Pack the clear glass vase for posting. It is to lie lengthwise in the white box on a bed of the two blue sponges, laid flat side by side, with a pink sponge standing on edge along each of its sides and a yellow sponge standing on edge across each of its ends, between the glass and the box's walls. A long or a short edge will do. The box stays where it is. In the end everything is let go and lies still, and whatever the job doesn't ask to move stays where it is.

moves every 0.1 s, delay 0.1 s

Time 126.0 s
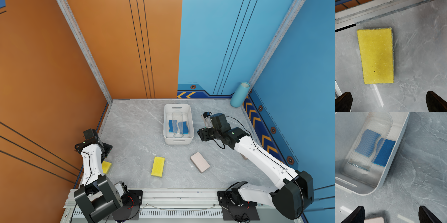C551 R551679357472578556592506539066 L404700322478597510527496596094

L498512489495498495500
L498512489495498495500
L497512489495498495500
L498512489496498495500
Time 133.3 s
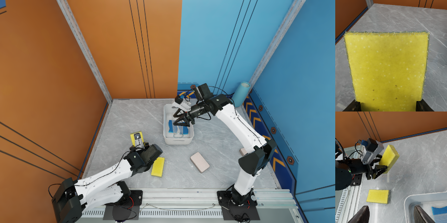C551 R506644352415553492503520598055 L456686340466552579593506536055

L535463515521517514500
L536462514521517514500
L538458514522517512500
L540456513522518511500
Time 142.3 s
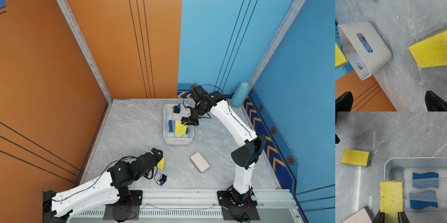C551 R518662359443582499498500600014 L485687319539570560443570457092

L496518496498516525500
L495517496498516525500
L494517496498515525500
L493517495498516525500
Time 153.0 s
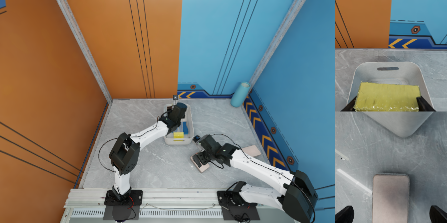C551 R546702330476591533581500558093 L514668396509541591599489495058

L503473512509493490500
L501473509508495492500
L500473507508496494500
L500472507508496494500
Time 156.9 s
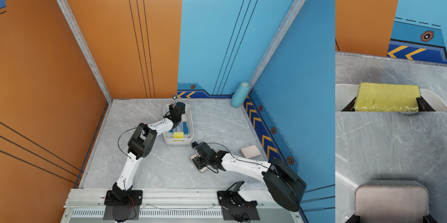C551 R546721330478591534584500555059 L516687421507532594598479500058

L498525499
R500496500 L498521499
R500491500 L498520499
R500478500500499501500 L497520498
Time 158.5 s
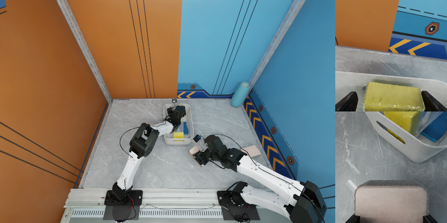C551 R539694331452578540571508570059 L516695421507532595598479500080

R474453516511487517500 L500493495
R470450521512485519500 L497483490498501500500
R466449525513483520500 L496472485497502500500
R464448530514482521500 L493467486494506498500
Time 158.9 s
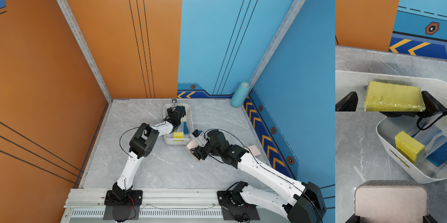C551 R533685336438568540563512577059 L515696420507533594598479500080

R464446531515481522500 L492459490493509494500
R469450525515483520500 L494458494494510492500
R470451525515483520500 L488458496492511491500
R469451527515483521500 L484461496490512491500
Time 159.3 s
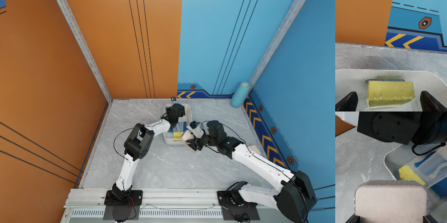C551 R525677345424555536551515585059 L515690417516541590597477493080

R473454526514485519500 L486464496490511491500
R473453527515485519500 L486453491490512490500
R472451526516484520500 L486442487489512488500
R475454524515485518500 L488438487491511489500
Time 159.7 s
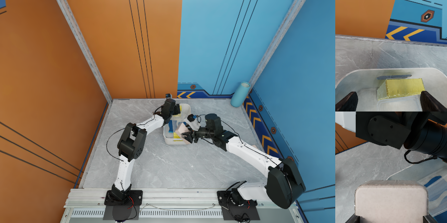C551 R517671354414541531539515591059 L508688416526552581595471489080

R481460518513488516500 L487432483493509489479
R486464511511490513500 L486435477493508490479
R488466509510491512500 L486440471491508490488
R492471507508493509500 L485440468491507491500
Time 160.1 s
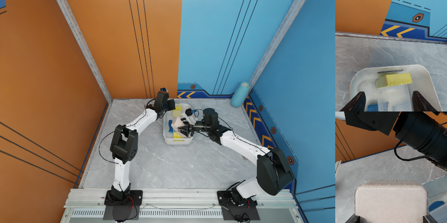C551 R511665360407528525529511595059 L504676412536558573591461485060

R496476505506495507500 L485439466492506491500
R499480502504496505500 L486440463493505492500
R500482502504497504500 L488443459493505492500
R500483502504497504500 L488445457493504492500
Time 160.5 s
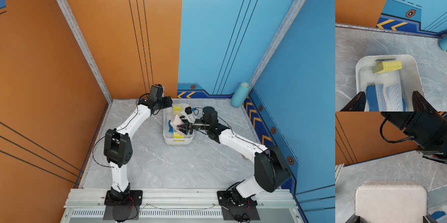C551 R510662361406524523526510596059 L499665404543563564588455485060

R500485502503498504500 L488447456493504493500
R500487502503498503500 L490450453494504493500
R500492501 L491453451494504493500
R500497500 L492456449494504493500
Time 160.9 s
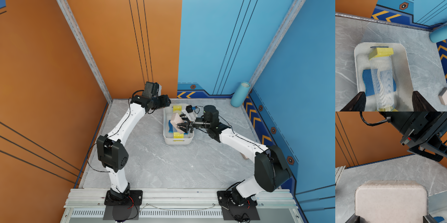C551 R510659362405521522524508597059 L497657395548566558585450486060

L496461448494504493500
L499465447494505494500
L502468446494505494500
L506476448494505495500
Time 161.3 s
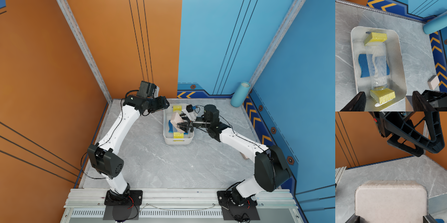C551 R510658362404519521523507597059 L495649380553568551583445488060

L510483451495505496500
L510490457495504497500
L508494464495503497500
L505494471496502497500
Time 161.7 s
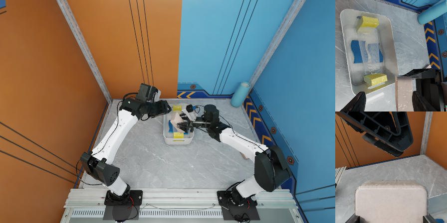C551 R510658362404519521523507597059 L498646368556570545581443487060

L503492477498501497500
L503490480
L503489481500501497500
L503490482
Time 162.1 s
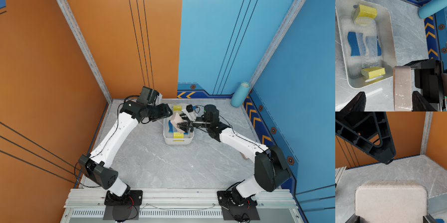C551 R510658362404519521523507597059 L500647364557571542581442488060

L503490483500501498500
L503490484
L503489485
L500489487
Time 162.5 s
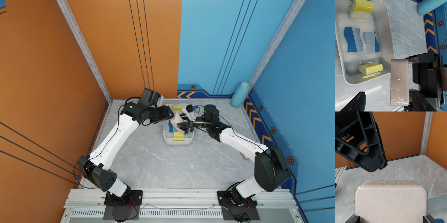C551 R510658362404519521523507597059 L502648360558571539580441488060

L498488490
L497488493
L497489494
L497489494
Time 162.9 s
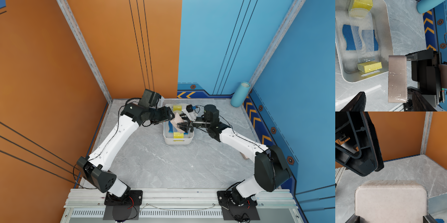C551 R510658362404519521523507597059 L502648359558571539580441488060

L498489494
L498493496
L499497498
hold
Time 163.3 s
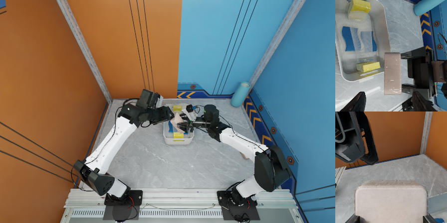C551 R510658362404520521523507597059 L501645358559569541579440487060

hold
hold
hold
hold
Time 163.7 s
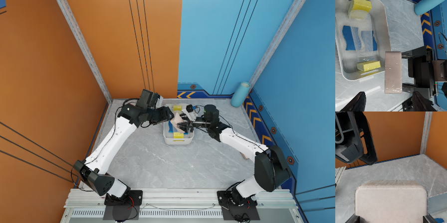C551 R510658362404520521523507597059 L501645357559570541579440488060

L505502502
L509505503501501502500
L515511506
L521516510502501503500
L520518514
L519520516
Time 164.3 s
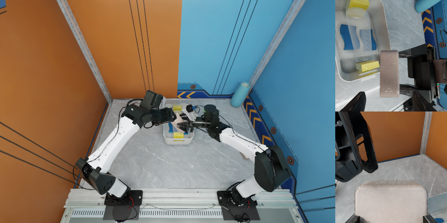C551 R510658362404520521523507597059 L504647357558571540580442486060

L513517515
L510512513
L507508510
L505506507
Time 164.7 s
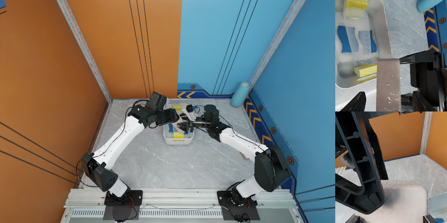C551 R510658362404520521523507597059 L508651360557572540581443486060

L504506505
L504507505
L504506504
L504506504
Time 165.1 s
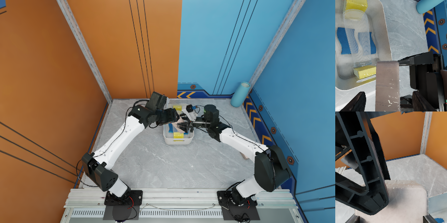C551 R510658362404520521523507597059 L509651360557571541581443486060

L503506503
L502505503
L501502502500500500460
L501500501500500500460
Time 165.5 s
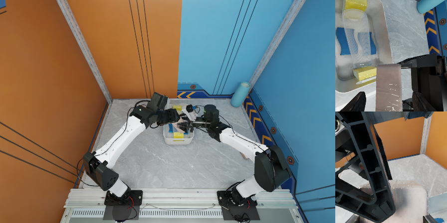C551 R510658362404520521523507597059 L509653361557571541581443486060

L500500500500500500475
L500499500500500500495
R500500500500500500535
R500500500500500500535
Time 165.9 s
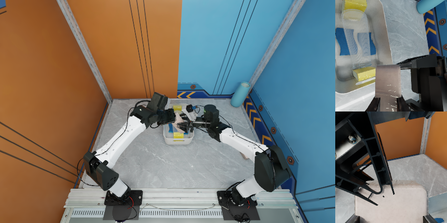C551 R510658362404520522523507597066 L510653361557571541581443486018

R504497499500500500521
R508494498
R520486496498502500500
R531478493497503500500
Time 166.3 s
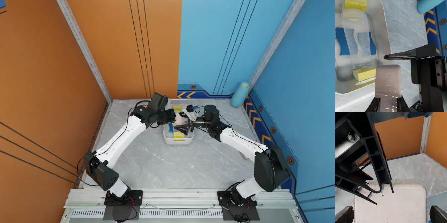C551 R511659362405521522524509597093 L510653361557571541581443486018

R539474487494507501500 L497500505501499502500
R541475483490510501500 L496501510502498505500
R541487481485514500500 L491501522503495512500
R542496484481517500500 L488500531505493517500
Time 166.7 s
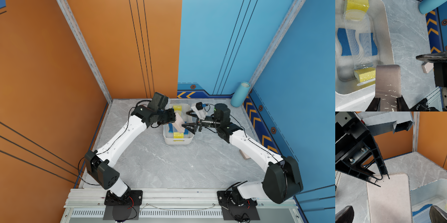C551 R521653361407521529532511594093 L510654362556572541582444486018

R544506488480520499500 L483500537507491521500
R545509491479522499500 L478504537506491524500
R545512493480523498500 L475509537505490526500
R546513493481524498500 L474512538505490527500
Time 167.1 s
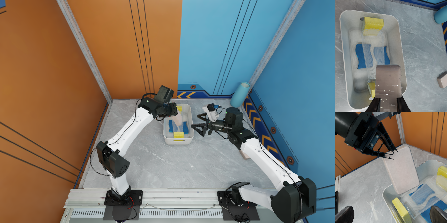C551 R536652356414528543550527582093 L508654375538578550592461490018

R546517493482524498500 L474519534504490528500
R545519493482525498500 L473524531504489528500
R544520493482525497500 L476521521503491524500
R543521494483525497500 L480516513502493520500
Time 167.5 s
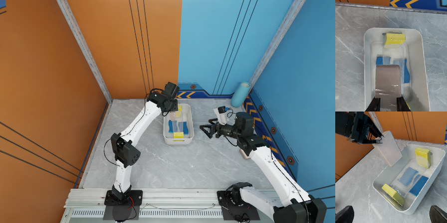C551 R548655355425537556567537565093 L504659386518581556598481497018

R543522494484525497500 L486505505502496513500
R543523494484525497500 L491498501502498508500
R542523494485525497500 L493496498501499505500
R542523494485525497500 L494496498501499504500
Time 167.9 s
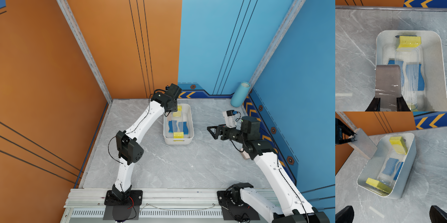C551 R562662353444550566582543537093 L501664390503582557600495502018

R541523494486526497500 L495497498500499504500
R541523494486526497500 L496497498500500503500
R540523494487526497500 L497498498
R541522494487527497500 L497502498
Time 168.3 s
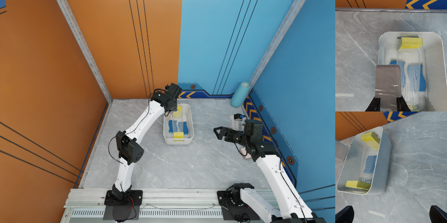C551 R574669351463562569590543510093 L500663390501581558600497503018

R540522493488527497500 L498502499
R540521493488527497500
R540522493488527497500
R540522493488527496500
